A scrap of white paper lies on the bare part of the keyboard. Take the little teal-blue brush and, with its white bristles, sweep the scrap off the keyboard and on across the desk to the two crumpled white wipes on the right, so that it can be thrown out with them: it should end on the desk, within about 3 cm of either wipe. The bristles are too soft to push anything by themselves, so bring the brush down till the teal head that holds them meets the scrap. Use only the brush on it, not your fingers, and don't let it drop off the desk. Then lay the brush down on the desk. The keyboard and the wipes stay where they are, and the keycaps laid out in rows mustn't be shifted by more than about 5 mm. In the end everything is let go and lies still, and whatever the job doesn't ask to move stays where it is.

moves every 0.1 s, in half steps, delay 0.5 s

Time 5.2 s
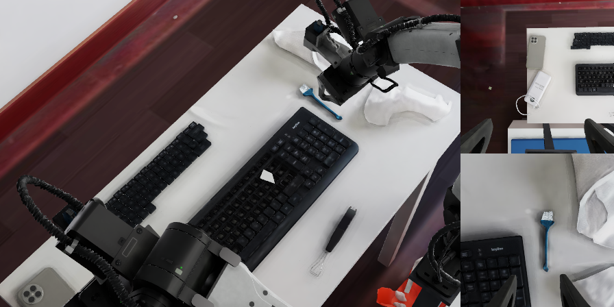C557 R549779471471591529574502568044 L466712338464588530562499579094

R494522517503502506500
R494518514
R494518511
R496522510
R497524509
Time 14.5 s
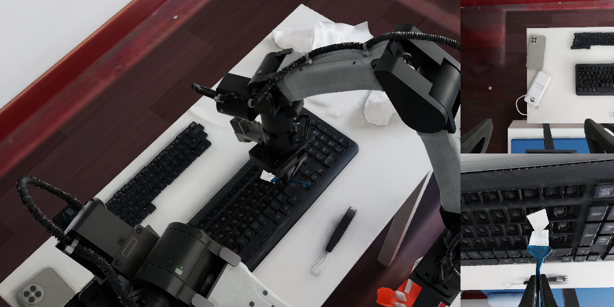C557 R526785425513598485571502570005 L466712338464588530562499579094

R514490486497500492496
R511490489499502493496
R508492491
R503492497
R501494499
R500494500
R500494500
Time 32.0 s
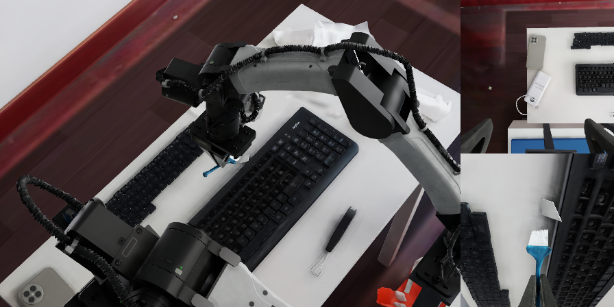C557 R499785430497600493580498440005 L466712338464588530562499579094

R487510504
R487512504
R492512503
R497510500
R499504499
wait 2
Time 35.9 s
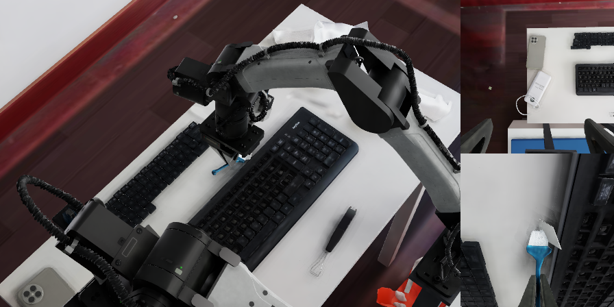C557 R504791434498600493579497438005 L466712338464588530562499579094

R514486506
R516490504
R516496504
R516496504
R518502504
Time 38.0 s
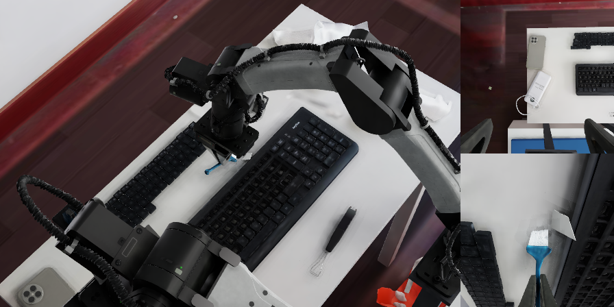C557 R500790434493600495579503439005 L466712338464588530562499579094

R514500489497500492496
R517502491497502492496
R518502493497502492496
R518502493497500492496
R518502493497500492496
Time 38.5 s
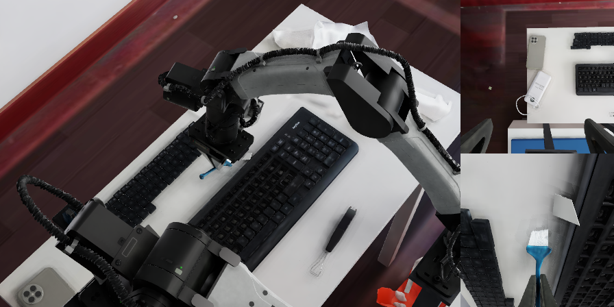C557 R497790431493600495579503439005 L466712338464588530562499579094

R518502493497500492496
R518500493497500492496
R518500493497500492496
R518500493497500492496
R517500494497500492496
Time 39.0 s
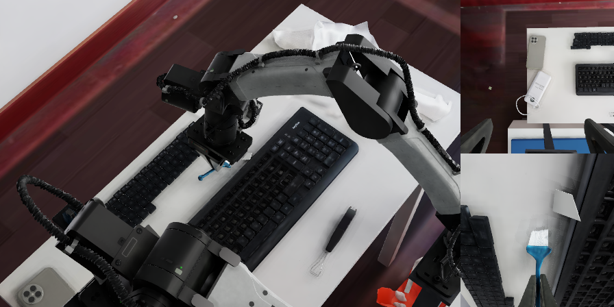C557 R497790431493600495579503438005 L466712338464588530562499579094

R517500494497500494496
R516500496497500494496
R516502496
R514502494
R514502494
R516502496
R516502496
R514502494
R514502494
R514502494
R516502496
R516502496
R514502494
R513502496
R524504498499500493496
R537506500500500492496
R545508503499502490496
R554508508501502490496
R547496521
R550488532
R555482538
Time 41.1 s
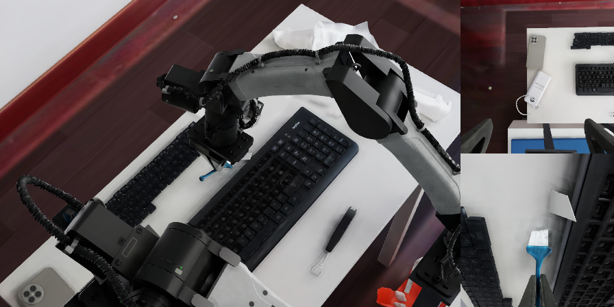C557 R498790431494600494579501438005 L466712338464588530562499579094

R555480541
R555480541
R553478538
R551478536
R551478536
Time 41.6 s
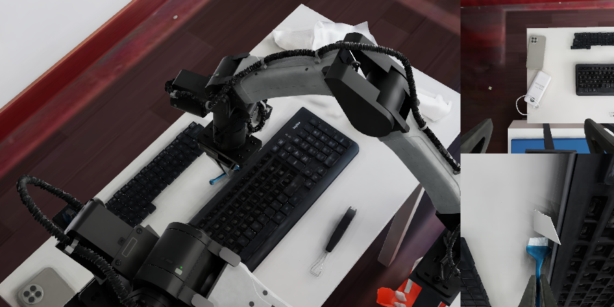C557 R503794432498600494578498437005 L466712338464588530562499579094

R547478535
R543478531
R536474524
R527472518
R510464504
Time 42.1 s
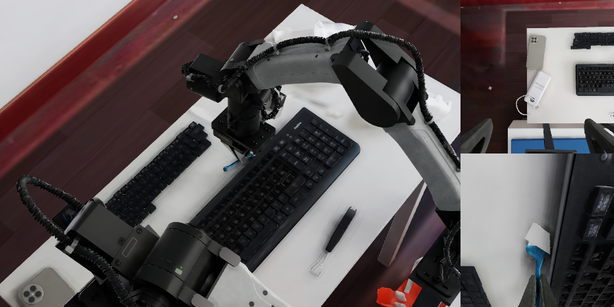C557 R510794439498600493577497436005 L466712338464588530562499579094

R496458496
R486460486
R480466480
R484478473
R489482477
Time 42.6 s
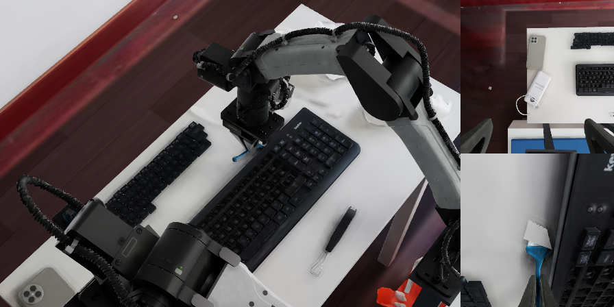C557 R513794444499600493577497437005 L466712338464588530562499579094

R493484484
R494486489
R494488489
R493488487
R493490490
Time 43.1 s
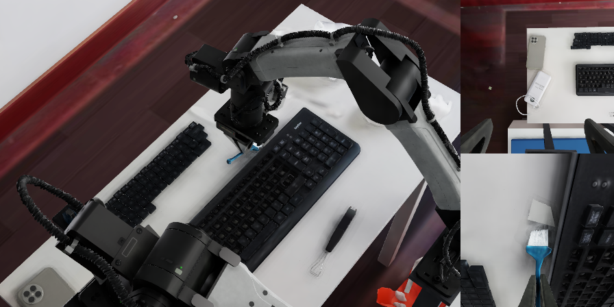C557 R510791441499600494579497438005 L466712338464588530562499579094

R497490494
R501492499
R504492499
R506492500
R504492501
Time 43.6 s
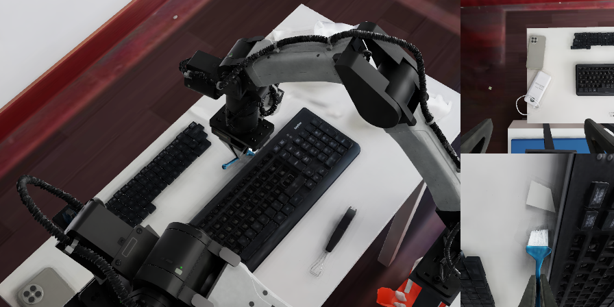C557 R508791438498600494578498438005 L466712338464588530562499579094

R506492500
R506494500
R506494500
R506494500
R506492500
R506492500
R506494500
R503494500
R504494501
R503492500
R503494500
R503494500
R504494501
R503494500
R503494500
R503494500
R504494501
R504494501
R503494500
R503494500
R507496504
R511496508500498500496
R513496510
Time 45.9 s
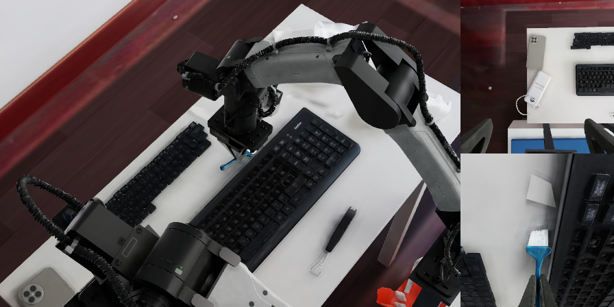C557 R508791437498600494578498438005 L466712338464588530562499579094

R517498514500496500496
R518498515
R521500518
R524500518500494500496
R526502517500494500496
R526502514500494500496
R524504515500494500496
R523504517501494501496
R520502517501494501496
R517508514
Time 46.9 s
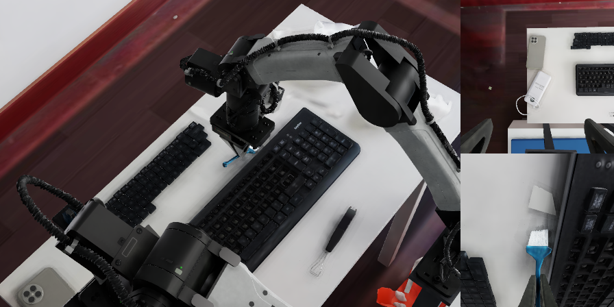C557 R509791439499600494579497438005 L466712338464588530562499579094

R514510511
R511512508
R511514508
R511518508
R511520508
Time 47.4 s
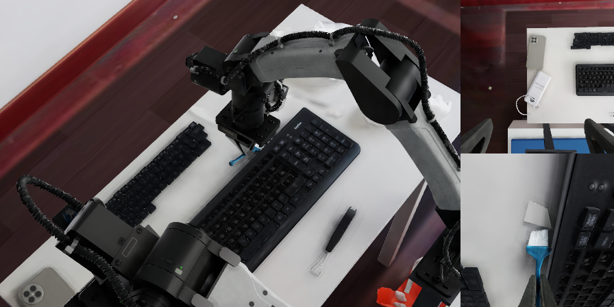C557 R511792441500600493580496440005 L466712338464588530562499579094

R511522508
R511526508
R511526508
R511530508
R500500500500500500496
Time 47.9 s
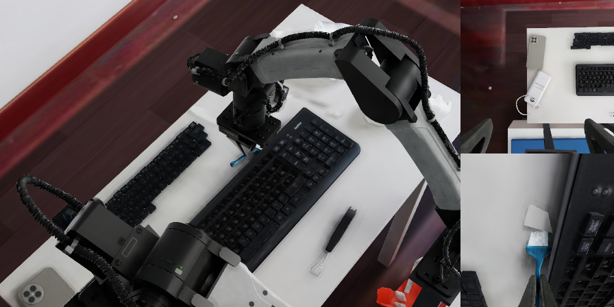C557 R512793441500600494580497441005 L466712338464588530562499579094

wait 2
R501500504
R506508508
R510516513
R516518521
R520520525
R528520534501500501496
R533520538503498503496
R533520535
R534520531503496503496
R541518538
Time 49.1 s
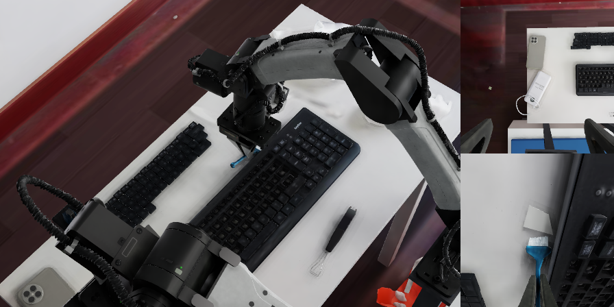C557 R512794441499600494580497441005 L466712338464588530562499579094

R546518545
R550516549504500499496
R550514546
R547514544
R546514542
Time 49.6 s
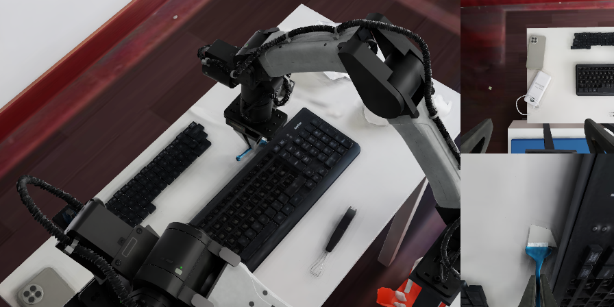C557 R515795447497600494580499440005 L466712338464588530562499579094

R544512544504498499496
R543512542
R541512541504498499496
R538514541
R540514542504498499496
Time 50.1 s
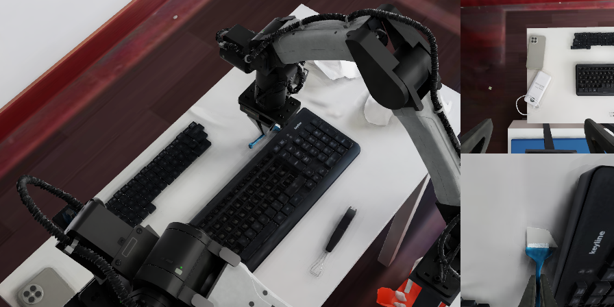C557 R522796455497600495579499439005 L466712338464588530562499579094

R538514544504500499496
R537514545
R536512546
R534512548504500499496
R536512546
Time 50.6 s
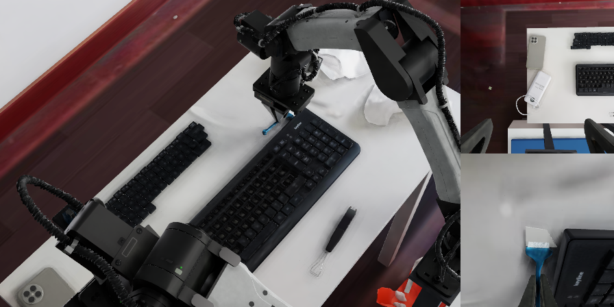C557 R529796463498600496578499437005 L466712338464588530562499579094

R534512542503500497496
R534512539
R534512537501500499496
R536510532
R528510522500500497496
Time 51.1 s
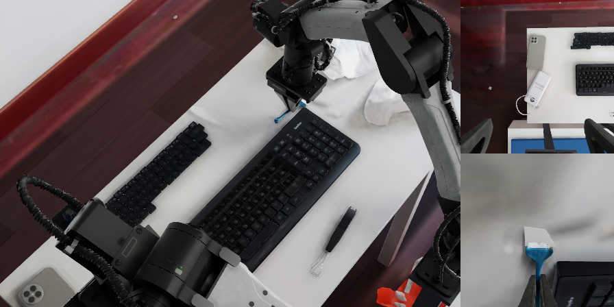C557 R535796470498600498576500435005 L466712338464588530562499579094

R527510521
R524510518
R526510520500500497496
R523510517
R523510517
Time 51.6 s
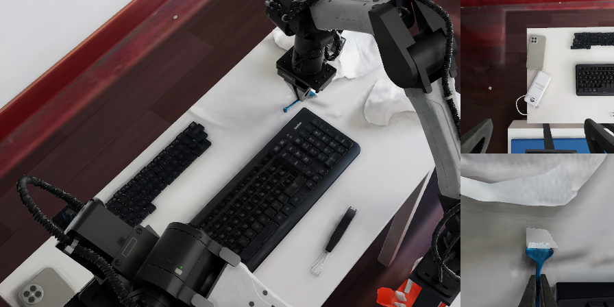C557 R540796476498600499575501433005 L466712338464588530562499579094

R521510515
R526510517497500497496
R524510515
R521510510
R516510504
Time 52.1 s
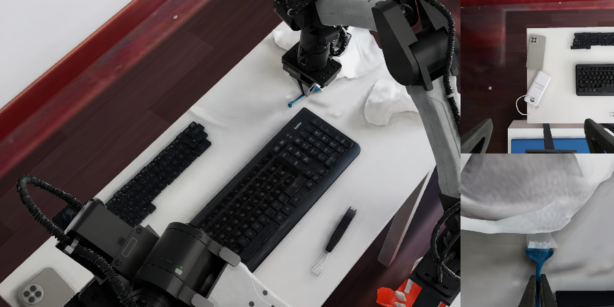C557 R542796479498600500574501432005 L466712338464588530562499579094

R513510501
R513510501
R513510501
R513510501
R513510501
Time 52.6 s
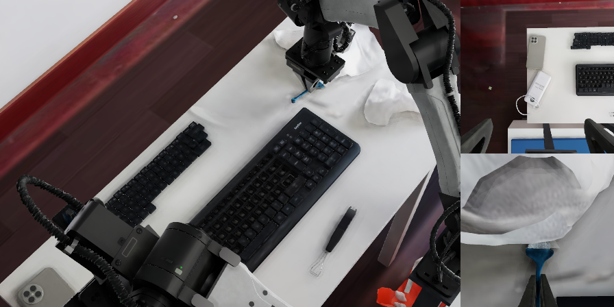C557 R544796482498600500573501431005 L466712338464588530562499579094

R513510501
R511508500
R510508499
R507508499
R506508497
R500494494501500496496
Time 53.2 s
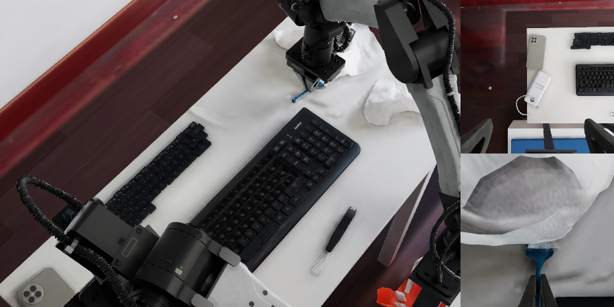C557 R544796482498600499573501432005 L466712338464588530562499579094

R494480489504500493496
R482472485510500490496
R469462483514500489496
R446462478520500486496
R439462482525500486496
R446462492525502489496
R458470497523504491496
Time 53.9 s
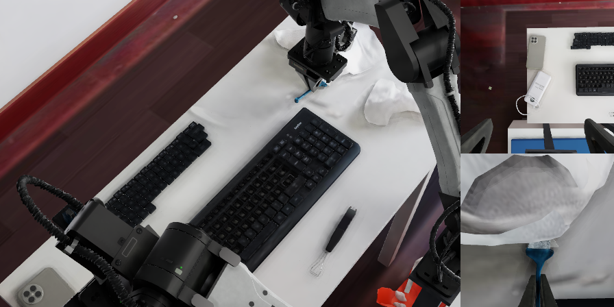C557 R546796482501600499574499433005 L466712338464588530562499579094

R467476502518508493496
R473482502517508494496
R473490496514506494496
R477496492510504496496
R479496493507504496496
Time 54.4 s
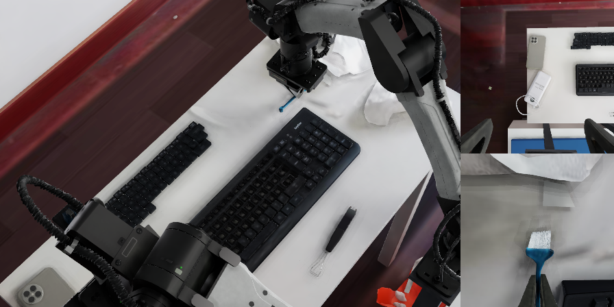C557 R537794477510599508577497436005 L466712338464588530562499579094

R479496496508504497496
R476494496508502497496
R477496492508502497496
R480494494507502499496
R487492496
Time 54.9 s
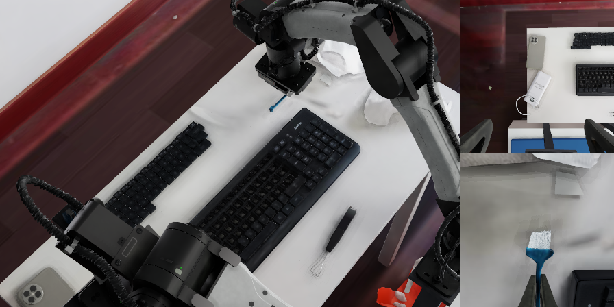C557 R533793477514598515576499435005 L466712338464588530562499579094

R490490499
R492490500
R490490499
R490492499
R490492499
